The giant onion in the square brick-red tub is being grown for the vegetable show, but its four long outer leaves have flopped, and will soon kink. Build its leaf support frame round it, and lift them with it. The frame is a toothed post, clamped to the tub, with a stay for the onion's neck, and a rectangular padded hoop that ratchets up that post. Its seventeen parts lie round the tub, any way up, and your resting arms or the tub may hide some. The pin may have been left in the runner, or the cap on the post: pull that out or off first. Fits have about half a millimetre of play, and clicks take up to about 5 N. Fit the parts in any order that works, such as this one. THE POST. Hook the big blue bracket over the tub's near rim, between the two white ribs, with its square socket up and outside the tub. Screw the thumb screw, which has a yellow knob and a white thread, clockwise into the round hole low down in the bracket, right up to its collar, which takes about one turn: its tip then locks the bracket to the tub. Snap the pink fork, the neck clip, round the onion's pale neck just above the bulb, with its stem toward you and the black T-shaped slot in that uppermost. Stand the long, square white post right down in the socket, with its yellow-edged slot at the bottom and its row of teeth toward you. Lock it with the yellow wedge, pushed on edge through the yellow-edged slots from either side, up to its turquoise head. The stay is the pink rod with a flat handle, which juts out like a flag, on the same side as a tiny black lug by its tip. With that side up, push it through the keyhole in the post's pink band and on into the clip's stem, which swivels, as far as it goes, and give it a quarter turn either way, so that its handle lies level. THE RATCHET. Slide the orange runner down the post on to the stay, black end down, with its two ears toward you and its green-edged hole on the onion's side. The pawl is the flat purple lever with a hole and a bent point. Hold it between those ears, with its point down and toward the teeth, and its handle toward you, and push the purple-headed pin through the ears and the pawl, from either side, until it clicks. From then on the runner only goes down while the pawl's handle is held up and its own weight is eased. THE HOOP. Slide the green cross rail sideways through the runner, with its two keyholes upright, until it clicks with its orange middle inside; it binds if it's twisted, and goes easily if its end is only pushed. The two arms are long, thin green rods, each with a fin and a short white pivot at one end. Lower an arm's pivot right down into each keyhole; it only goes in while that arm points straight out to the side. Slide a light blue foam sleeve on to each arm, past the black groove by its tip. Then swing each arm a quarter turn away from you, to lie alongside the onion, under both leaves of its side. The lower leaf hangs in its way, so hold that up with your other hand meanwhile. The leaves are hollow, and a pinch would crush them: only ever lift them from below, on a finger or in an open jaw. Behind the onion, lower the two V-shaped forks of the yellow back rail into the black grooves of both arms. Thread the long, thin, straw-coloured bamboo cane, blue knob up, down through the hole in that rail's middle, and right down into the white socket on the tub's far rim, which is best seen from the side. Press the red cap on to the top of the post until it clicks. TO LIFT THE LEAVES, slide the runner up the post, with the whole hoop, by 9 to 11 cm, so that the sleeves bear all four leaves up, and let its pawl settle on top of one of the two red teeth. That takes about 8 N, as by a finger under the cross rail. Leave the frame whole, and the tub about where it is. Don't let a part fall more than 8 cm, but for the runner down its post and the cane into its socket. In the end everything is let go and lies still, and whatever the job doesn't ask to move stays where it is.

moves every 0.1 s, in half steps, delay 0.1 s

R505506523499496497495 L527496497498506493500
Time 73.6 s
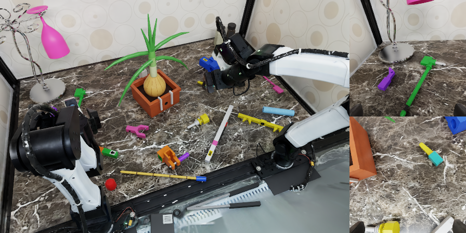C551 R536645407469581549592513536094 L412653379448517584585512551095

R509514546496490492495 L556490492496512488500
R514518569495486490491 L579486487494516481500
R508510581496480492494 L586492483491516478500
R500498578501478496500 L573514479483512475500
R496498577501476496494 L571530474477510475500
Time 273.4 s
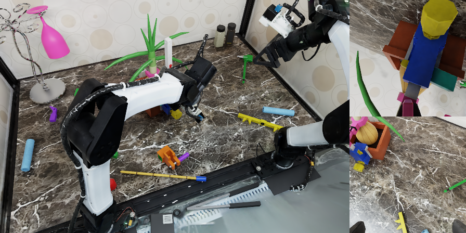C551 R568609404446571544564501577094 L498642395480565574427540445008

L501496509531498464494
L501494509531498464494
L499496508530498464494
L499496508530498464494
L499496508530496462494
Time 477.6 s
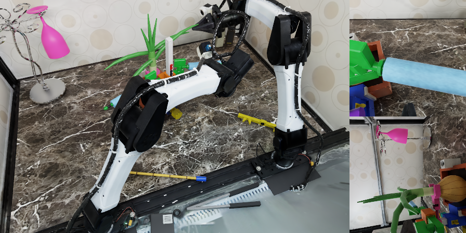C551 R517614449403518482517598503000 L520632407471551581594499534000

L498494499
hold
L500506500
hold
hold
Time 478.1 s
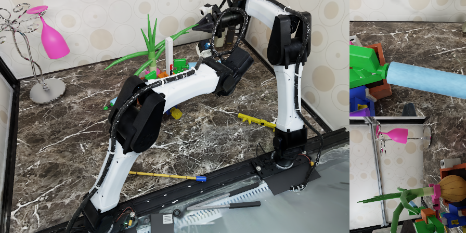C551 R517614449403518482517598503000 L520632407471550582594499534000

hold
L498502506
L496500511
L497498516
L495498521
L493496525
L498498523
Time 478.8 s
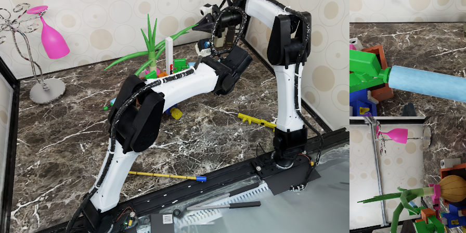C551 R517614449403518482517598503000 L518631409470550582594501534000

L505502523
L509506524
L512510527
L511518529
L512528525
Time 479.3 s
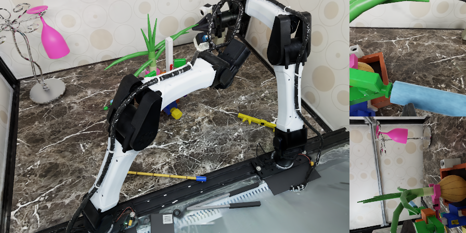C551 R517614449403518482517598503000 L518627412471548583594498534000

L510532525493502502500
L510532525493502502500
L510530527493502502500
L507532528491502501500
L507534522491502501500
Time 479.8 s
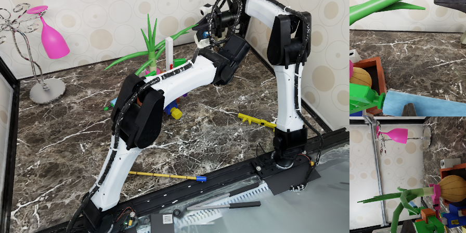C551 R517614449403518482517598503000 L519626416470547583594497535000

L505536521491504501500
L504538520490504503500
L502538524491504501500
L503536527491504501500
L505536527492504499500
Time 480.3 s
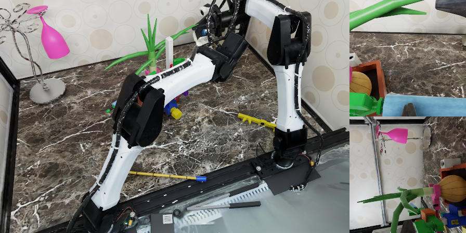C551 R517614449403518482517598503000 L517626418469547583594499535000

L507536528492504499500
L505534527492504499500
L503534527492504497500
L502534526492504497500
L505534523494504498500
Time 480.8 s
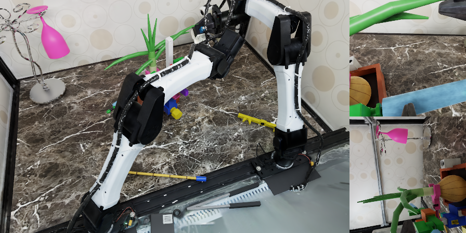C551 R517614449403518482517598503000 L515626421469548582594499535000

L505534521494504498500
L503534522494504498500
L500534523494504498500
L496536524494504500500
L497536520492504499500
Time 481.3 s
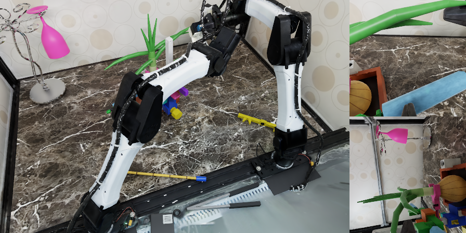C551 R517614449403518482517598503000 L514626424469547583593499536000

L499538516492506499500
L497540514492506499500
L493538514492504499500
L492532512492504499500
L496522511495504496500
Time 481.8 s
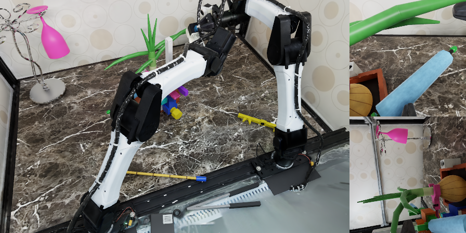C551 R517614449403518482517598503000 L511628426469548582593501536000

L502520507495504496500
L506518506495506496500
L506512506498504495500
L507512505498504495500
L504512506498504495500
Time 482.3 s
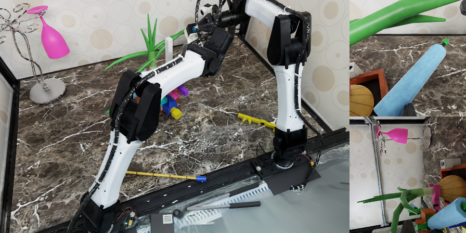C551 R517614449403518482517598503000 L511629426469549582594501535000

L505512504498504495500
L503508503
L504502501
hold
hold
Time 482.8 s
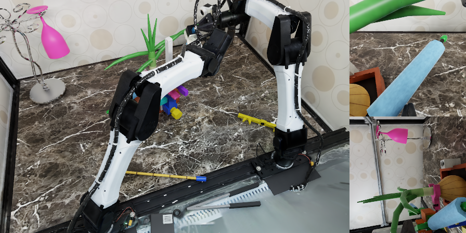C551 R517614449403518482517598503000 L511631426471550582594499533000

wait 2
L493496502500494500500
L489494502500490500500
L487494502500490500500
L482500504499488502500
L478512503496486505500
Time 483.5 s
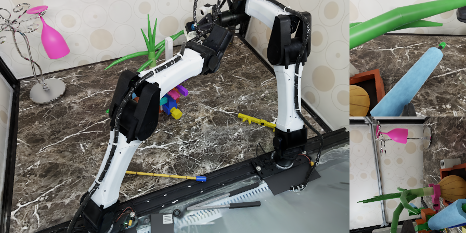C551 R517614449403518482517598503000 L511628427471550582594497535000

L480514504498486506500
L484518503498488506500
L489526500495490507500
L491528501495492507500
L492526504495494507500
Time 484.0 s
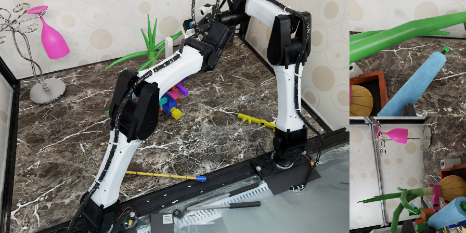C551 R517614449403518482517598503000 L509627427469550581593496538000

L490526503497494508500
L493522502498494506500
L494514500499496504500
L496504501
hold
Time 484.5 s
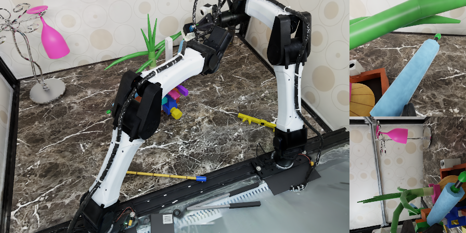C551 R517614449403518482517598503000 L509630427466550579592500540000

L499496502
hold
hold
hold
hold
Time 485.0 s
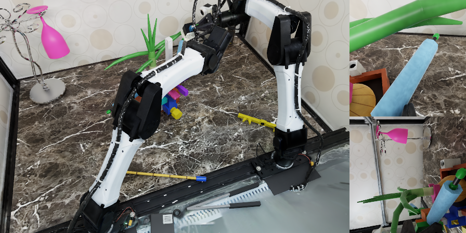C551 R517614449403518482517598503000 L508630427465550579592500540000

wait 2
R509500510502502501500
R517502519504506499500
R515502518502506501500 L522494486
R512502515 L541488474
R514528513 L541480455500504500500
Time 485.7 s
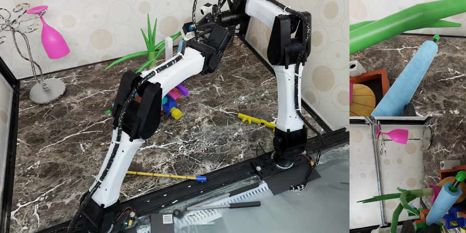C551 R517614449403518483517598505000 L509628427465550580591498541000

R514548513 L534480438497506501500
R514568513498502499500 L521480427494506504500
R514572513 L505458424497504501500
R507576509502498501500 L497432423503504497500
R501586504 L496422420506504496500
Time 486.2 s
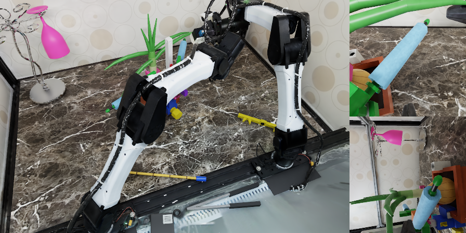C551 R518624450403518483517598506000 L515628417467552579593502537000

R494586500496498501500 L497428412505506498500
R491578497 L497438406503508499500
R492558497 L495456418500508500500
R489552494491498501500 L482464418503510499500
R490550492491498501500 L468470415504512499500
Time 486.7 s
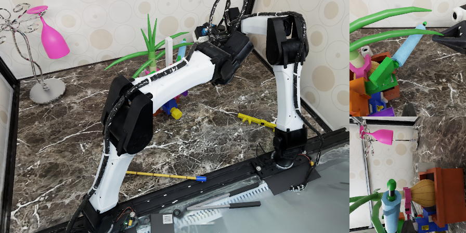C551 R518636450403518483517598508000 L516619403472551581595501532000

R488558492489498500500 L460472408504516499500
R490548492489498500500 L477462437508514494500
R508536496487500500500 L483462439511516493500
R527524501490502499500 L481472434510518497500
R544518507490502499500 L472484416506522500500
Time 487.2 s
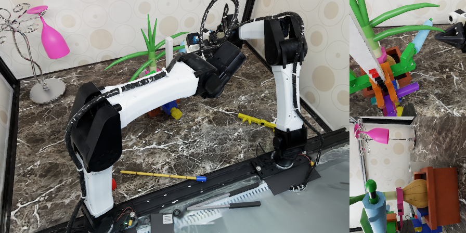C551 R517641448403518482517598507000 L509617388478550584597501525000

R538514507492502499500 L481476438507518498500
R545496509492506499500 L469480449507516486500
R549480504492510497500 L457496453504514476500
R543474504492508497500 L459510454500514477500
R553454506496514494500 L464508464499514466500
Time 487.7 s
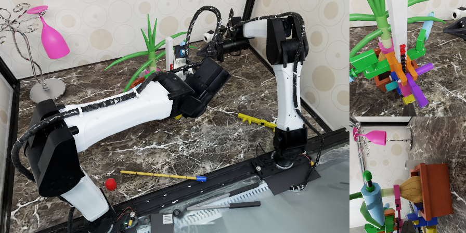C551 R525643450403519485519598502000 L500617376487549586598496517000

R561432507499518491500 L464512477498514457500
R551432505503516492500 L470518483498512463500
R544432488498526487500 L471518479498514457500
R534444469491534482500 L473518480498516451500
R506462453490538480500 L466524477497516448500
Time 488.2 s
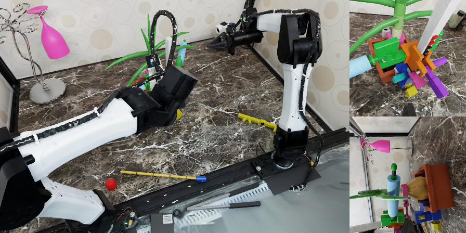C551 R534633447403525496525597498000 L489621373499552585596475516000

R476464460500536483500 L470518477499516449500
R458478468503532486500 L488512479500518451500
R448492473500532487500 L486518478498520451500
R449496476500536487500 L477522475498520446500
R468492493503530491500 L490514480500518458500
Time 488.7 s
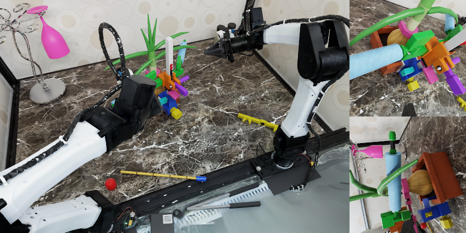C551 R525632431407536510535593491000 L475627370514553584584449518000

R472484495505530493500 L493510477503522455500
R472484496505532493500 L493512477503524450500
R467492480503532491500 L471524473500522445500
R459488471503530492500 L473520467501524441500
R459486490504530495500 L486516468504530440500
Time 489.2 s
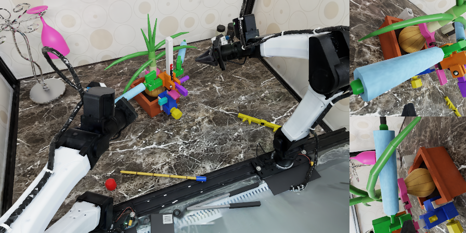C551 R517632424411542519540591488000 L463633367525550583568430521000

R460488505503528497500 L492518468506534441500
R476490521504524499500 L507520473508536441500
R491490525504520501500 L518522479512538443500
R503490527504516501500 L532528488515536446500
R504492520502512501500 L534534495514534448500
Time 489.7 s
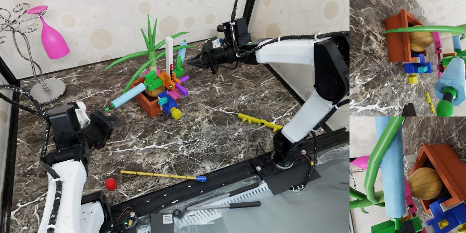C551 R512631423414544527541590486000 L455643364543540581541411522000

R503492516502508501500 L537538504518528449500
R501492515502508501500 L533534514521524452500
R500492513503506503500 L531510513526520467500
R500490511 L512488534533516480500
R500492506 L495468556541514491500
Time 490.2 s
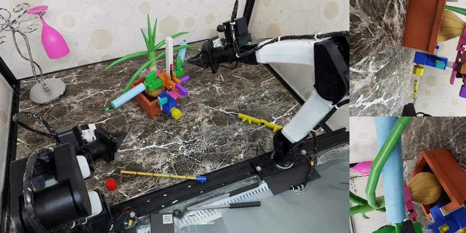C551 R512631424415543530540590485000 L458661366558531575512405529000

L487480568536514494500
L481480574534512499500
L477474577535512504500
L483474562530512504500
L488486557523512502500
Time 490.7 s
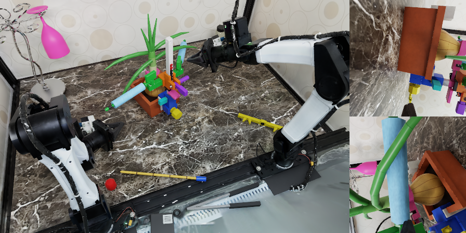C551 R512630424415542530540591485000 L451665382560522577510403521000

L496498549516512501500
L502498537513512500500
L517494529511512500500
L527492524509510499500
L532494524509510499500
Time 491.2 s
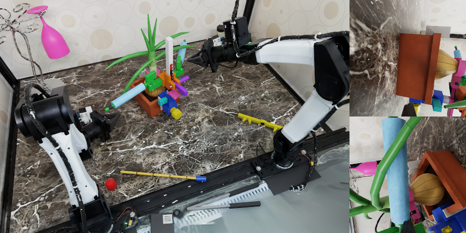C551 R512630424415542530540591485000 L448667392560520577510402517000

L528494518506508500500
L525492513508508501500
L524488510508506501500
L529492508506508500500
L530492506506508500500
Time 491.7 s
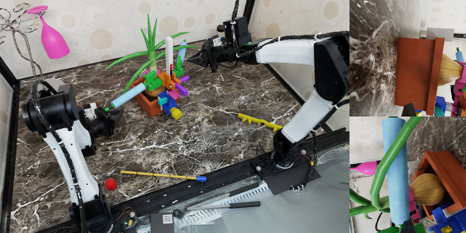C551 R512630424415542530540591485000 L451668397561519577510402517000

L527490507506508500500
L527490507506506500500
L524490504506506500500
L522490499506506500500
L517490495506508500500
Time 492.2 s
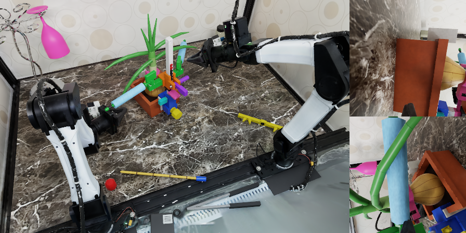C551 R512630424415542530540591485000 L453669399561520577510402517000

L515488493508508501500
L517488493508508501500
L518488491506508500500
L516490491504508499500
L514494490503506499500
